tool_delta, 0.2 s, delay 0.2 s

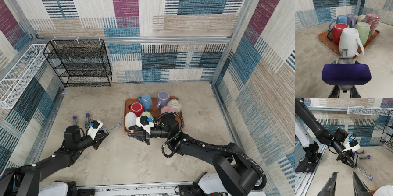R -86 653 340, -100 6 4, 4 0 100, 28. L -241 790 402, 66 43 62, 70 -7 -71, 16. Camera 883, -1 77 64, 100 2 0

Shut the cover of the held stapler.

R499499517504499500501 L526566491460499518484
